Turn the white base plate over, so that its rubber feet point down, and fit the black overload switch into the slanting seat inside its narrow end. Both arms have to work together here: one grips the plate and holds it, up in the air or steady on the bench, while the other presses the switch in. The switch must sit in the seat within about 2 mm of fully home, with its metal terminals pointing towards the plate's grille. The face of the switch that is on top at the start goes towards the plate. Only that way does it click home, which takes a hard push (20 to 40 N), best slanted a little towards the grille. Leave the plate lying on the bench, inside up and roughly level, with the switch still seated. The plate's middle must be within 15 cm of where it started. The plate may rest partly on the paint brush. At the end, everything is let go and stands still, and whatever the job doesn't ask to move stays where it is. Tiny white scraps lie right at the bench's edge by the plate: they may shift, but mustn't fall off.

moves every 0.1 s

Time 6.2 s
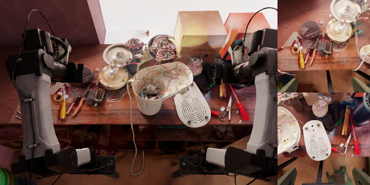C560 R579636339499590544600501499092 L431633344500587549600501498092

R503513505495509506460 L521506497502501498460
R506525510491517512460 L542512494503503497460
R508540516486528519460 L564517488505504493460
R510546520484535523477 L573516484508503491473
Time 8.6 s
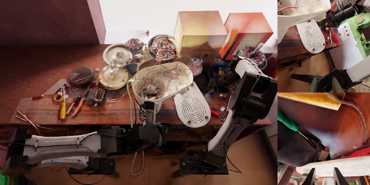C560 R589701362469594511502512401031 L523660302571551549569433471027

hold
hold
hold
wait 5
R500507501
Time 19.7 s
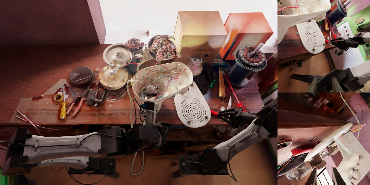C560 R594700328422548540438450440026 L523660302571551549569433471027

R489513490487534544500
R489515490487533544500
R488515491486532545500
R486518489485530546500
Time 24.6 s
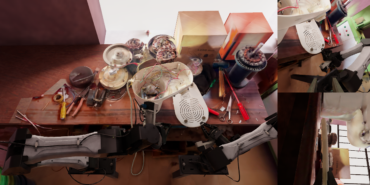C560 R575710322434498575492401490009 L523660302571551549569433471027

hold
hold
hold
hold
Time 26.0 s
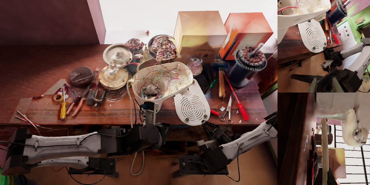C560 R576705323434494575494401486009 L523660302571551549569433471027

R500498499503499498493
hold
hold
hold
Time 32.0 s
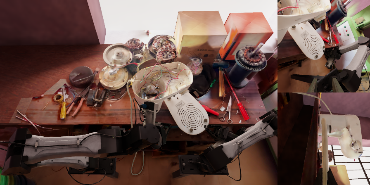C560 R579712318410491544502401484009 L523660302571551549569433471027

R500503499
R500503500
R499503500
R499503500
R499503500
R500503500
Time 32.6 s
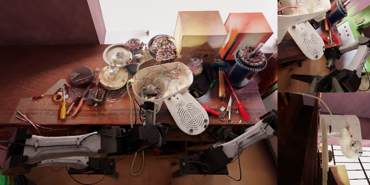C560 R579712318410491543502401484009 L523660302571551549569433471027

R500503500
hold
hold
hold
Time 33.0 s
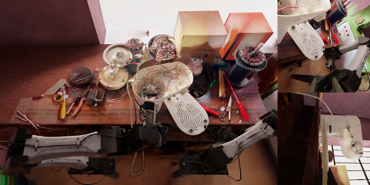C560 R579713318410491543501401483009 L523660302571551549569433471027

hold
R500501500500500500523
R500503500500500500523
R500503501500500500516
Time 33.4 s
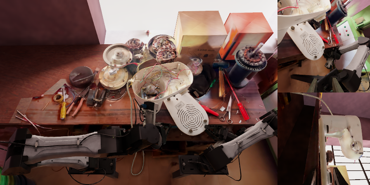C560 R579713318410491543502401483030 L523660302571551549569433471027

R500502501
R512501496
R524501492
R524502491503498491500
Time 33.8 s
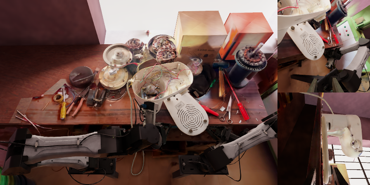C560 R583714317411493545499402482030 L523660302571551549569433471027

R517503491505495483500
R514500495507490474500
R517494498508488468500
R519484502505484466500
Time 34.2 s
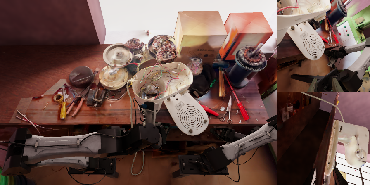C560 R589716315409515538474407473030 L523660302571551549569433471027

R515479504502480465500
R509475515499476462500
R505472524497475460500
R499473540500477459500
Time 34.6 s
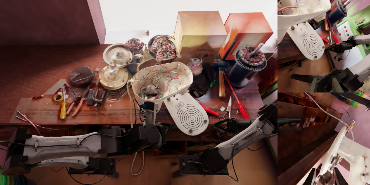C560 R591709321417553514446426460030 L523660302571551549569433470027

R497477552504479459500
R491478564509480459500
R485476571513481459500
R478473574516484460500
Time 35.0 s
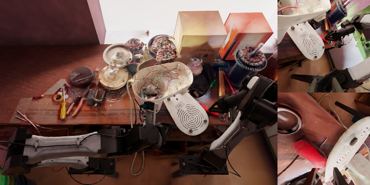C560 R586705342446584502435460435030 L523660302571551549569433470027

R474471575518486460500
R481482554514494471500
R489493534510499481500
R500496515505503490500
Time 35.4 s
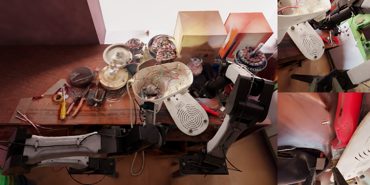C560 R579703359471595509436488424030 L523660302571551549569433470027

R502494506503503495500
R499493503502501497500
R497493503503500498500
R497492503503500499500
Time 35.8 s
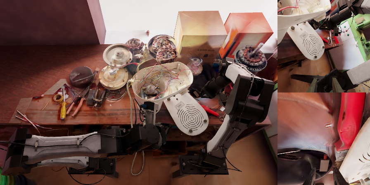C560 R580704359474596509434490426030 L523660302571551549569433470027

R496492503503499499500
R497492502503499499500
R498493502
R500494502
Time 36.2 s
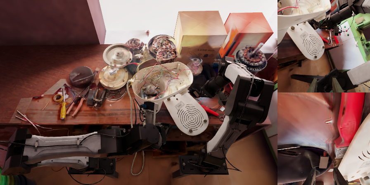C560 R579702360475596511434492425030 L523660302571551549569433470027

R500497501
hold
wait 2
R497506502
R494512503
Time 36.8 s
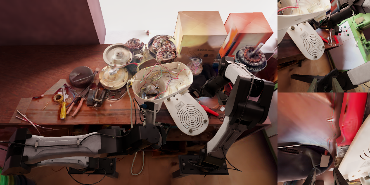C560 R579702361476596513434493425030 L523660302571551549569433470027

R493516502500500500500
R493518500
R495518499
R497515498
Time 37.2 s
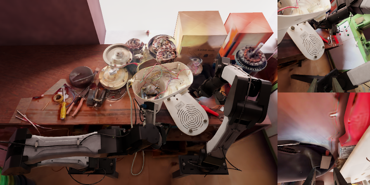C560 R577704362476596516434496425030 L523660302571551549569433470027

R498517497497501500500
R497519497496501500500
R497520496496500501500
R497521497496500501500
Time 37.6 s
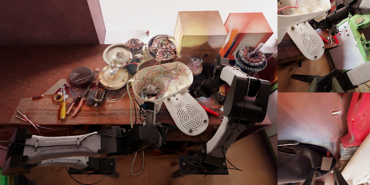C560 R577706363477596517434498425030 L523660302571551549569433470027

R497522495495500501500
R497520494494500501500
R498517494495500501500
R499515495495500501500
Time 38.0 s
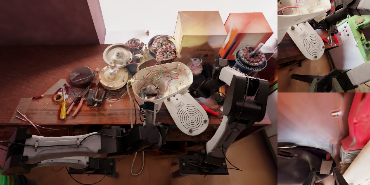C560 R576707363477596517434498425030 L523660302571551549569433470027

R499515495495501501500
R499514495495500501500
R499514495495500501500
R500511496496500501500
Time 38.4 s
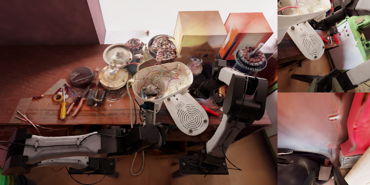C560 R576710362477596514434495425030 L523660302571551549569433470027

R500506498
hold
hold
hold
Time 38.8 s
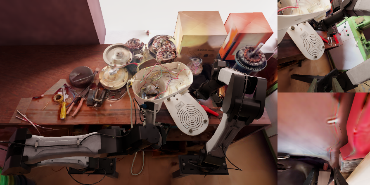C560 R576711362477596513434494425030 L523660302571551549569433470027

R500499501500500500470
R501499501501500500470
R501499502501500500481
R500499501500500500482
R500499501500500500482
R501499502
R501499502
hold
hold
hold
R500499502
R500499502
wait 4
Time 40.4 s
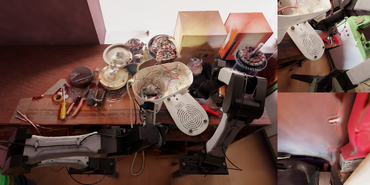C560 R576711362477596513434494425020 L523660302571551549569433470027

R503488495501500500490
R505477490502500499490
R522467497508497494490
R539457508516494488490
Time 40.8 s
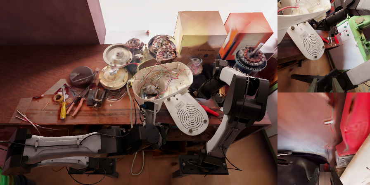C560 R578707361478597514434496425020 L523660302571551549569433470027

R538458494515480486490 L515510503497498495500
R527461476510467485490 L530521505494495489500
R506468456504455488490 L540539507489493486500
R493477444500449491490 L541552507485491486500
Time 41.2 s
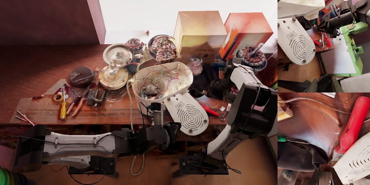C560 R584696352484598515459507409020 L535663303577540550556421476027

R487484433498445495490 L539551506483492483500
R487486432498443497490 L537549504482492481500
R487485432499442500490 L533548503481494479500
R486485433500442501490 L531548501480495478500
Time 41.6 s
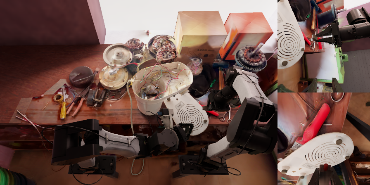C560 R578691330479598498512500401019 L551674306582525551533406493027

R489489443501450503490 L530545503482498482500
R492492455502458503490 L531542506484499485500
R497496473502472502490 L532525511489500490500
R499499483502484501490 L533511515493500493500
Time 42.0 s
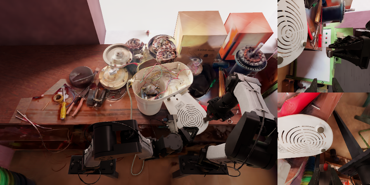C560 R576687318478597490548502412019 L560687306585520549520402507027

R500501490502492500490 L521500513496500496500
R500501490501496500490 L511499509498500497500
R499501491 L504502505
R499501491 L503504505
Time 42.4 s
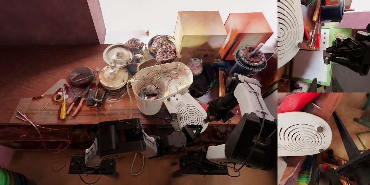C560 R576688316478597490552503415019 L564687308585519548517402508027

R500500494 L503503505
R500500497 L503502505
R500501498 L503501504
L502500502
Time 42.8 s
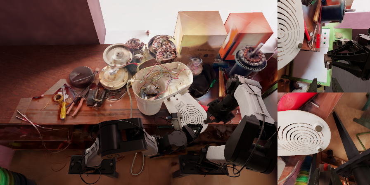C560 R576688315479597490553503415019 L565687309585519548517402509027

hold
hold
hold
L503498505496502504500
L506496509493503508500
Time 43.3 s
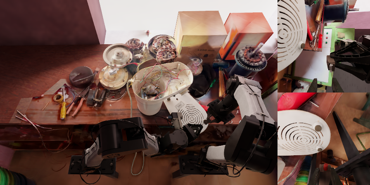C560 R576688315479597490553503415019 L565691310584526547523403512027

L505489508495503505500
L510474505497503498500
L512474503498503497500
L510480504498503499500
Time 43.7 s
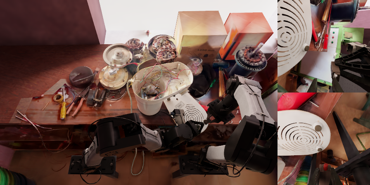C560 R576688315479597490553503415019 L567691312583533544529406516027

L506482502
L506483501500501497500
L507484503500500497500
R498499500 L509485504501500497500
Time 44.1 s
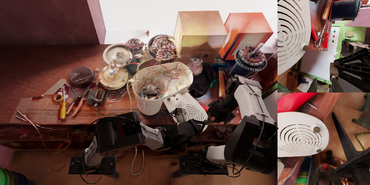C560 R577688315481598490553501415019 L569690312584535542530406517027

R497499501 L509487505501500497500
R496499501 L508488506501500497500
R495499501 L506492505
R495499501 L504494504
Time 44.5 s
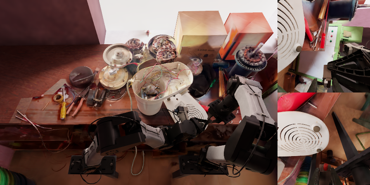C560 R576688315479597490552503415019 L571687314585532542527405517027

R499500501 L501497502
hold
hold
hold
hold
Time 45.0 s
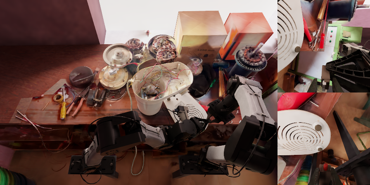C560 R576688315478597490552504415019 L571687314585532542527405517027

L500500500500500500474
L500500500500500500474
L500500500500499500488
L500500500499499500488
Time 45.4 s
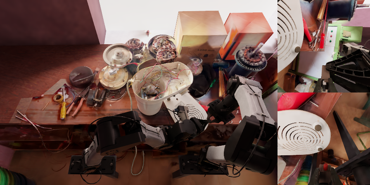C560 R576688315478597490552503415019 L571687314585532542528405516013

L500500500499499500488
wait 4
R500500501500499500514
R500500500500499500508
R500500500500499500506
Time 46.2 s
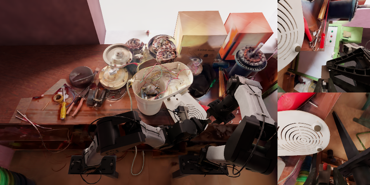C560 R576688315479597490553503415028 L571687314585532542527405518012

hold
hold
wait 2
R501492502
R503483503
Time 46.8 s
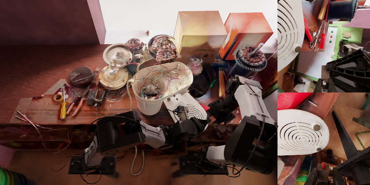C560 R576687314478597489553502415027 L571687314585532542527405518012

R505483504499504503500
R506489505497508504500
R506500502494514509500 L492497496
R504508501492518512500 L484494491
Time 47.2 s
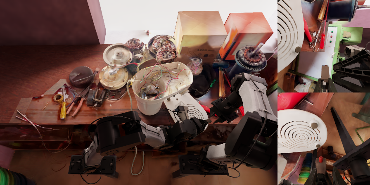C560 R578685314473595485547500412027 L571688314584533543528406517012

R503512501490523515500 L475492487501501500490
R502513501488526517500 L471484485502501499490
R502515500486531520500 L478482485508504502490
R503516502485533521500 L485486486513506506490
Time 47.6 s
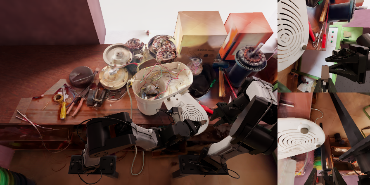C560 R579690313453586481524492403027 L563685312584533543530406513012

R505517503485536523500 L487491487518509511490
R506518505484538524500 L486496488521510514490
R509518507484540525500 L484495488525512516490
R511518509484541525500 L484494489527514517490
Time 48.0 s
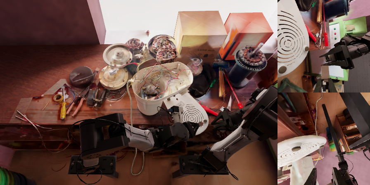C560 R582698312427567490491476403027 L560685310583536542544410491012

R513519511484542526500 L482493490531515519490
R514520511484542527500 L481492491534517520490
R513521511483541528500 L479492492537518522490
R512520511482541529500 L477493493538520524490
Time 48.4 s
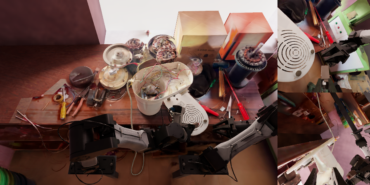C560 R586706312411543514464453419027 L554683309582539542556430456012

R508518511480539531500 L476492495541521525490
R506517511479538533500 L476490496542522525490
R503514510477535534500 L475490497544523525490
R501511510476533535500 L474490499544523525490
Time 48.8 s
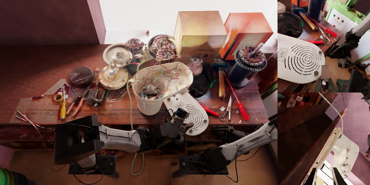C560 R587712314410517540462425446027 L547680308581541542556470423012

R500506510474530537500 L473490501545523526490
R499504509472528539500 L474489501546523526490
R500502508475523534500 L475487501546524526490
R500501507479519529500 L475487500547524526490
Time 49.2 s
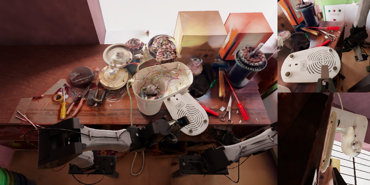C560 R586714315419498559482405473027 L540675310579541544539522410012

R501500505486513519500 L476486500547524526490
R501500503491508513500 L476486499547524526490
R502499502494505508500 L477485499547523526490
R501499501495504507500 L477485498547523526490
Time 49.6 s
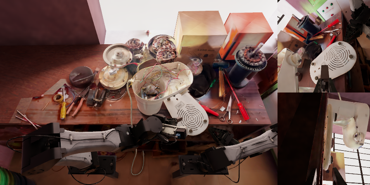C560 R586714316423495564489403480027 L533669311579539547509568427012

R501499501496504506500 L478485497548523526490
R501499500496503506500 L479485496548523526490
R500499500497503505500 L483489495541520523490
R499499500498502503500 L486493495533517519490
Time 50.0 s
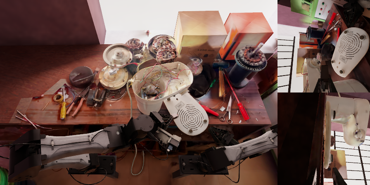C560 R587714317425494566493402483027 L528661312581535548480592467012

L491500496521511513490
L494505496511507508490
L496508496504504504490
L496508496501503502490
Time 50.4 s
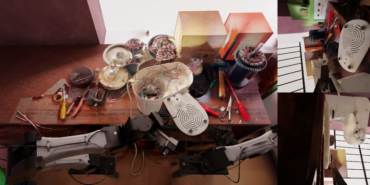C560 R586714317426494567494402484027 L527660311581534548471594482012

L496508496
L496507496
L497504497
L499501498
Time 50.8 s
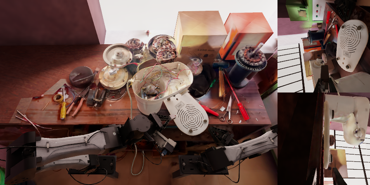C560 R586714317426493567494402484027 L526662311581535547470594483012

hold
hold
hold
hold
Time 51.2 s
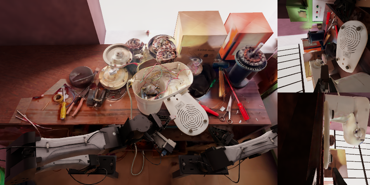C560 R586714317426493567494402484027 L526662310582535546470594483012

hold
hold
R494500501
R489500501
R486501501
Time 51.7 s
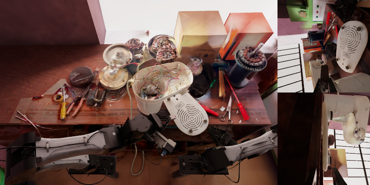C560 R585714317427493568495401484027 L526662310582535546470594482012

R487501503
R489501504
R489501504
R491501503
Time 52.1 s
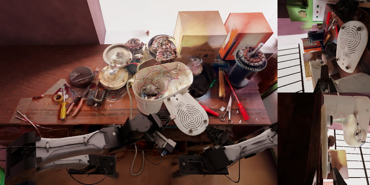C560 R581713317427493568496401485027 L526662310582535546470594482012

R491501503
R491501504
R493501503
R496501503
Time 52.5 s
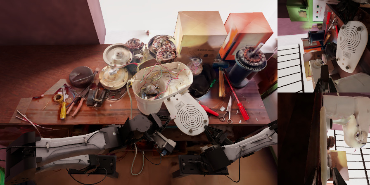C560 R579713318427493568496401485027 L526662310582535546470594482012

R498501502
R497502501
R497502501501498498500
R497501501
